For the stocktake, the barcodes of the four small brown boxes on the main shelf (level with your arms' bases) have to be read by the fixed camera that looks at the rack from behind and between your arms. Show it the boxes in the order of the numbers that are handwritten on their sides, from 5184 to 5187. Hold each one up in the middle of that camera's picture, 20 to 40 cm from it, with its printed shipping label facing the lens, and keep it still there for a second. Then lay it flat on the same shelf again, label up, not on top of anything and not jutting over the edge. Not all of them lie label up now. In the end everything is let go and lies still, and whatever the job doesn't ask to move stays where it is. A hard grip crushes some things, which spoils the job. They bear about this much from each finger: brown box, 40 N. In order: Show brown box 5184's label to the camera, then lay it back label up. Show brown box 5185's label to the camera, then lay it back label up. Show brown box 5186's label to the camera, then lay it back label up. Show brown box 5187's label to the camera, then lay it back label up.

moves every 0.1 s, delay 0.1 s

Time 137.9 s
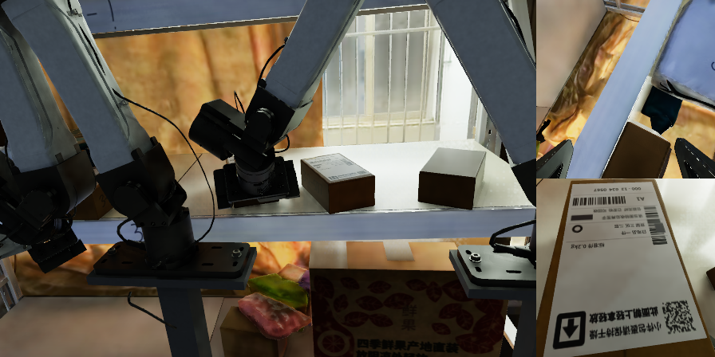C521 R488574418493565576599496512092 L395571402457540581463410525092

R494488504503500503500 L497464501487501529500
R495490502502500503500 L503462502484500532500
R496491502 L504459503483500535500
R493482496502499503500 L509459508482500538500
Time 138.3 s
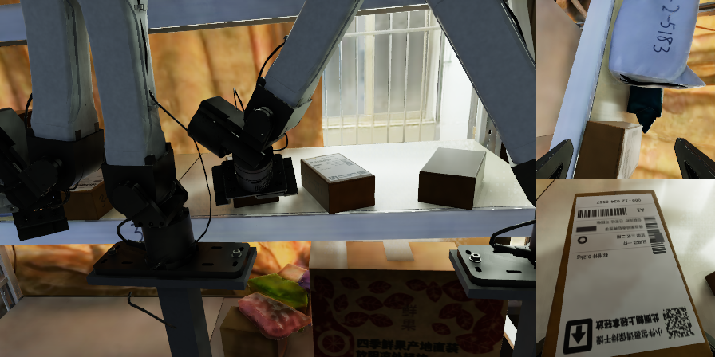C521 R487572419493563578599498511092 L395555405447533579497407537092

R490473491502498504500 L512461511482500539500
R491465487502499504500 L525472521482503535500
R493461485501500504500 L534481528481506532500
R505465474499501505500 L543495532482509527500
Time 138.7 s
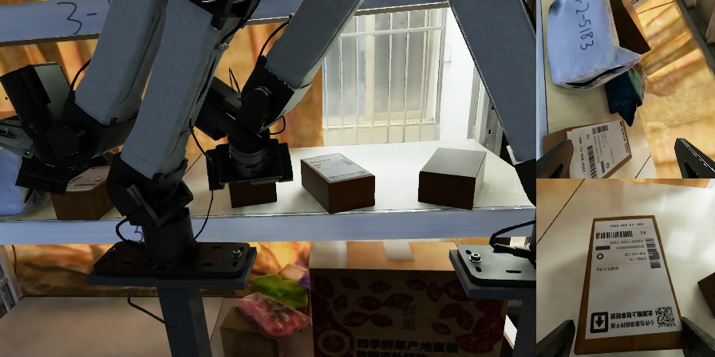C521 R485562416490561579599500512092 L405540415447522582539421547092

R515470463497501507500 L545504532483509523500
R528485447495500510500 L549514528483510519500
R539504436492499512500 L551518524484510517500
R536518429491498513500 L553519517485510517500
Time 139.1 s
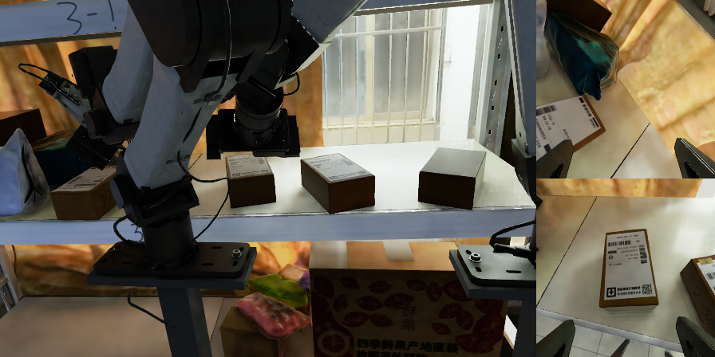C521 R490549401481560578598513514092 L427538430463523590567439543092

R528522426491497515500 L555520512487510516500
R517524424491494516500 L555520505488511516500
R512524424492493516500 L556520501489511516500
R503521429493493516500 L557519496490512516500
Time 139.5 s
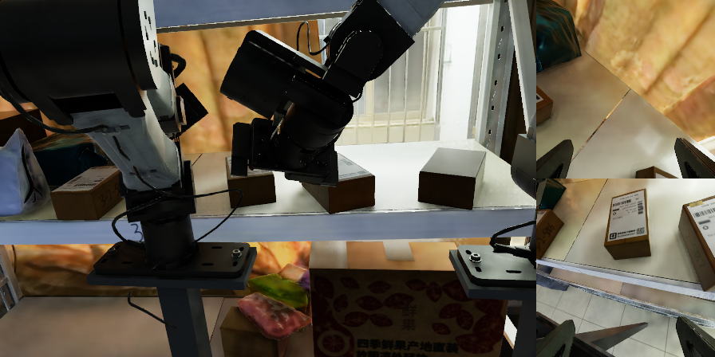C521 R495552375462560570592532523092 L453541435484528595584454528092

R498519432493492515500 L558518493491513516500
R493516444494493512500 L558516489492513516500
R492515454494494509500 L560510488493514515500
R494516468496496505500 L563503486495514514500
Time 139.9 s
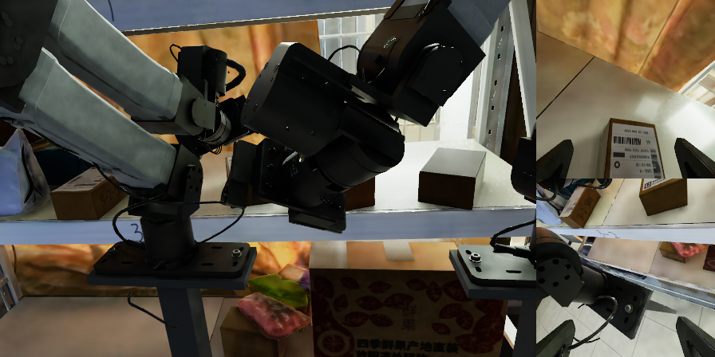C521 R489552352441555559579553531092 L482549431508540591596473504092

R495518475498497502500 L566496486497515512500
R500517487 L569496482496515510500
R503515494501500497500 L571497480495514509500
R504514499501500496500 L573497479495513508500
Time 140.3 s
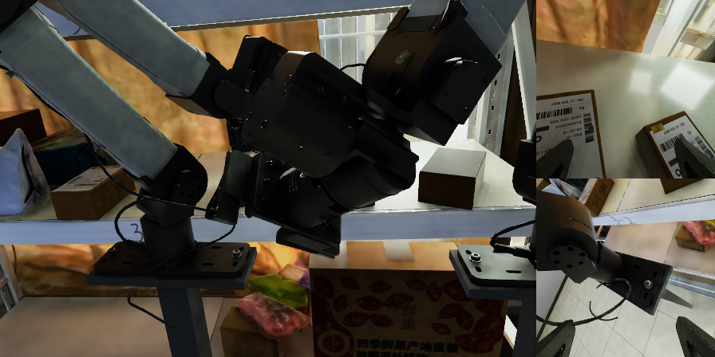C521 R488553348437554557576557531092 L505551424523550584597486481092

R504514499501500496500 L575496478495512506500
R504514499501499495500 L576496477495512506500
R504514499501499495500 L577497476494511506500
R504512499501499496500 L577498476494511506500
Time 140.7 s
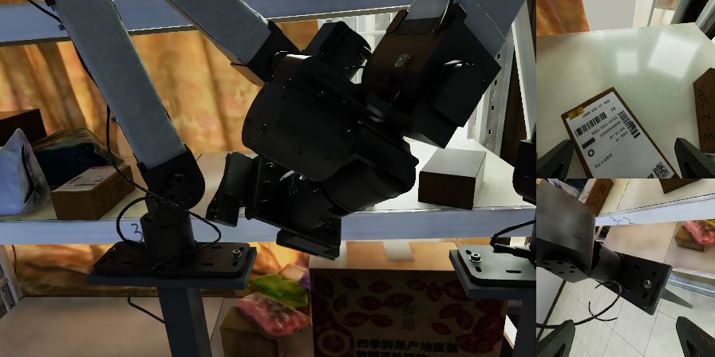C521 R488555347438554557577555531092 L535551414534561571591496460092

R504509499 L579500475494511506500
R503506500 L575502475494510506500
R503505501 L571504476494510506500
R503505501 L558508482495507504500
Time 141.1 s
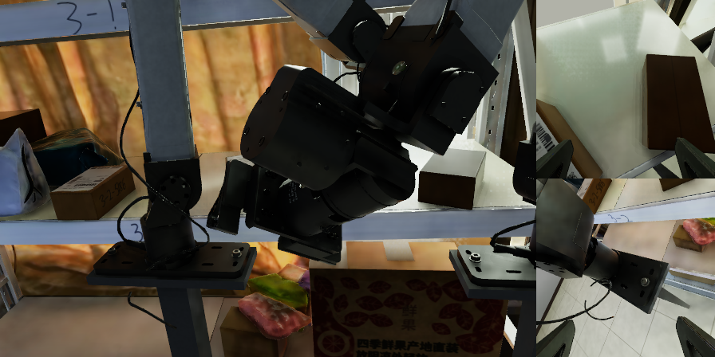C521 R488555347439555557578554532092 L557551407537569562585501448092

R503504501 L547512487496505503500
R502503500 L529518496498502502500
L517522503
L509517505
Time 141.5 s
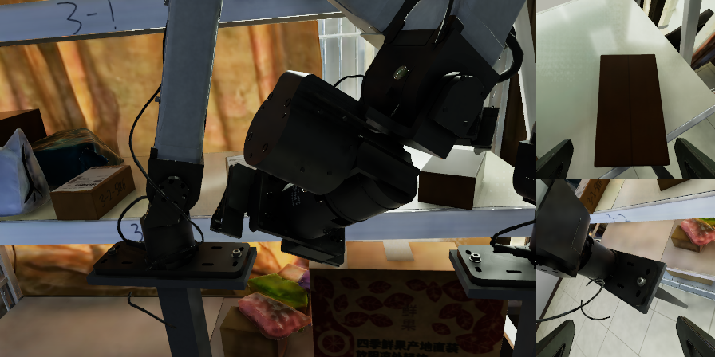C521 R489556347439555557578554532092 L569555404539572557582500443092

L505511504
L503506503
L503505504
L503505504
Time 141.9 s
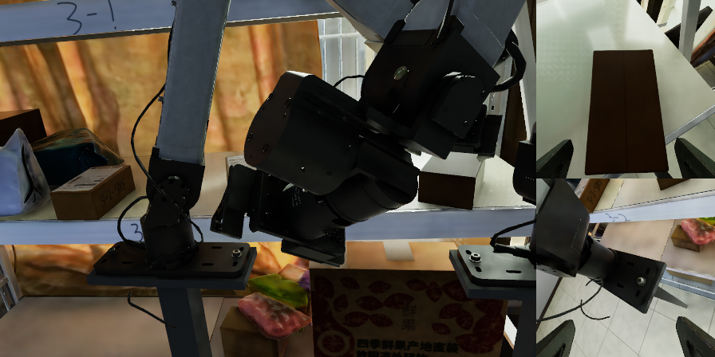C521 R489556347439555557578553532092 L569556404539573557582500443092

L503505504
L502504503
L502501503
L501498503
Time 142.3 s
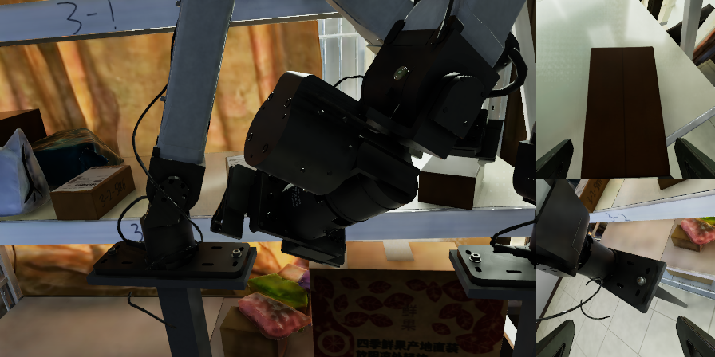C521 R489556347439555557578553532092 L570558404538573557582501443092

L501498503
L500499502
hold
hold
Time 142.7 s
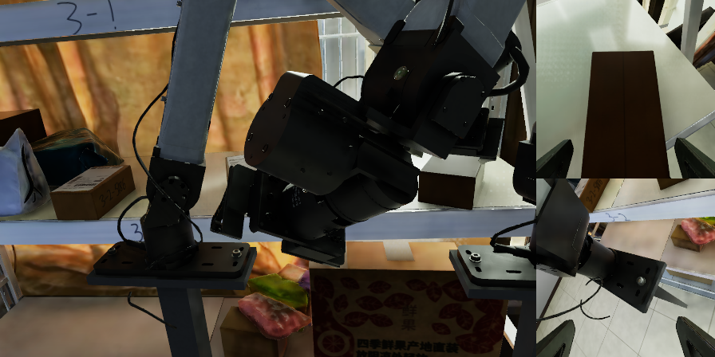C521 R489556347439555557578553532092 L570557405538572558583502444092

hold
hold
L502505501
L503511503
L504515505
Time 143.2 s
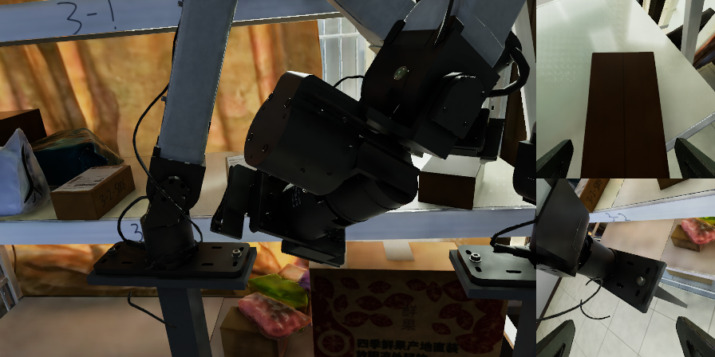C521 R489556347439555557578553532092 L571559405539571558583501444092

L502517506
L502517508
L502517509
L501522508
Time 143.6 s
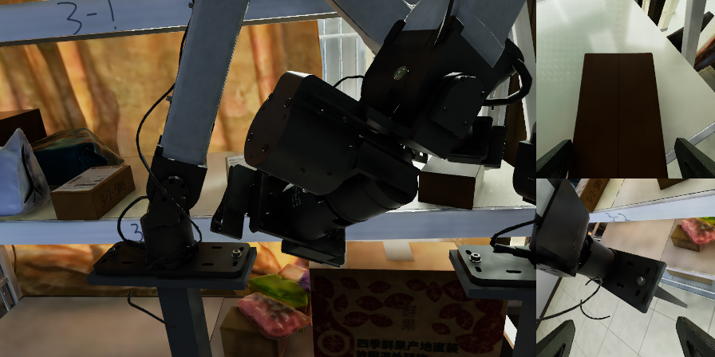C521 R489556347439555557578553532092 L573561407540569560583500445092

L500526507498500503500
L497525504497501504500
L493524501496501505500
L491524499495501505500
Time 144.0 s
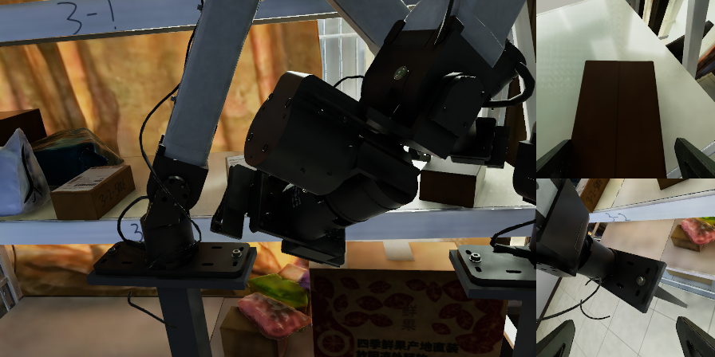C521 R489556347439555557578553532092 L575561410540566563584501445092

L491524499494501505500
L491524499494501505500
L491524498494501505500
L492523498495501505500
L492523498495502505500
L492523498495502505500
L491523497495501505500
L491523496494501505500
L491523496494501505500
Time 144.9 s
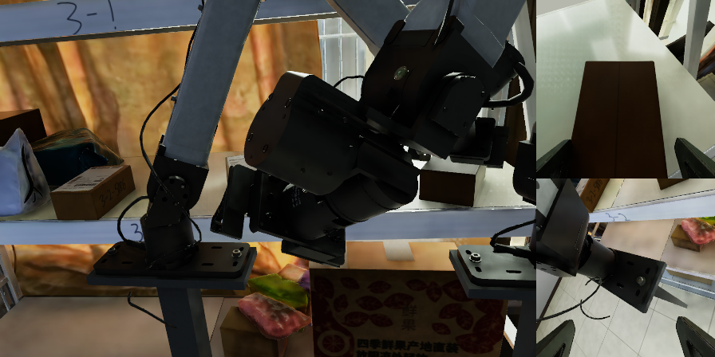C521 R489556347439555557578553532092 L576561410540566563584501445092

L492523496494501505500
L492523496494501505500
L492523496494501505500
L500500500500500500500
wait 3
L500497500
L500493499499501500500
L498493500497502502500
L496494501496502503500
L495494501496502503500
L496494500497502502500
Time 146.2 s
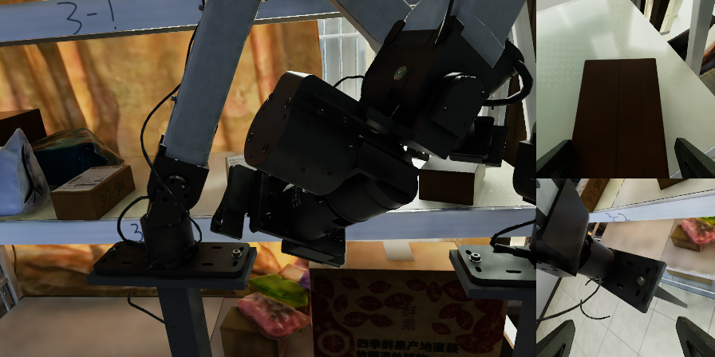C521 R489556347439555557578553532092 L575562411538570560583502445092

L497493500
L499491499
L502488499
L501487499
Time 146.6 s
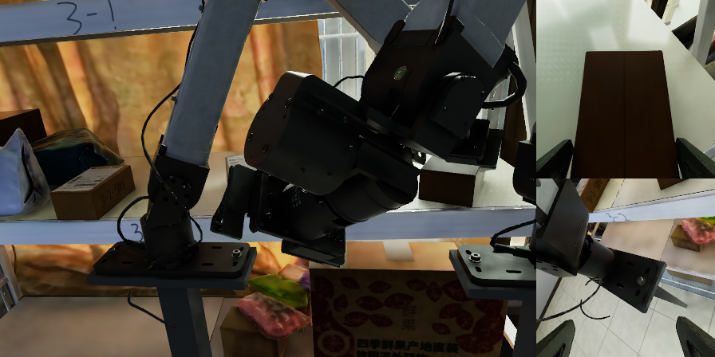C521 R489556347439555557578553532092 L574563411537573557583502444092

L501487500
L501487500
L501487500
L501487500
L501487500
L502488500
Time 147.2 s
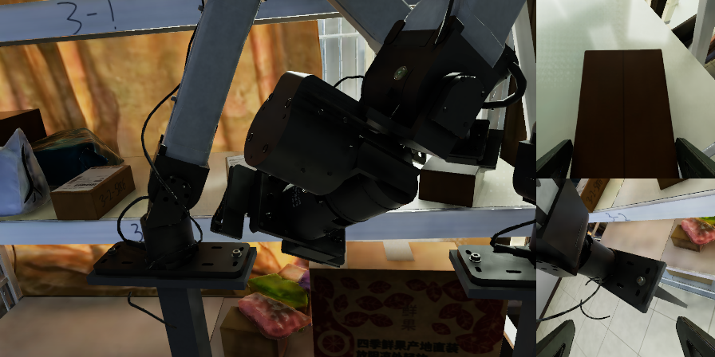C521 R489556347439555557578553532092 L574562411538573557582502443092

L501491500
L500496500
L500499501
hold
